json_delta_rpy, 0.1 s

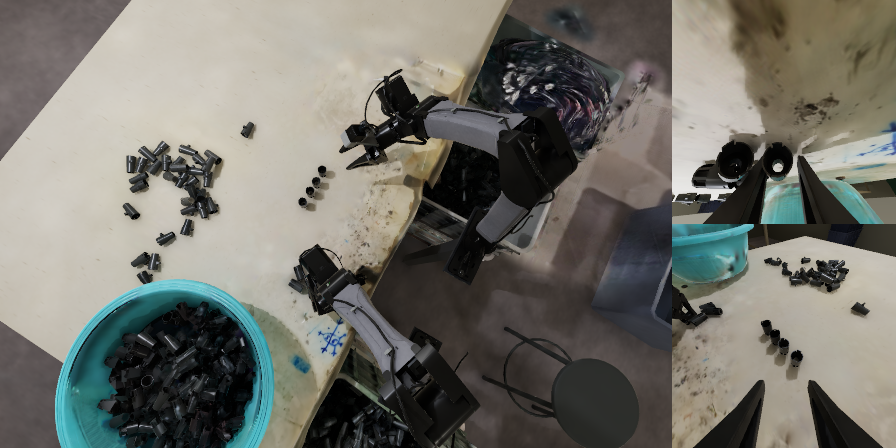R 413 -201 110, 54 67 -51, 78 -63 -1, 46. L 311 146 17, 20 30 -93, -75 66 5, 32. Camera 288 80 848, 9 -15 -98, -87 -50 0

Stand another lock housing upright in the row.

{"right": {"grip": 0.51}, "left": {"position": {"x": 0.0, "y": -0.5, "z": -0.1}, "rotation": {"roll": 0.2, "pitch": 0.0, "yaw": -0.1}, "grip": 0.33}}
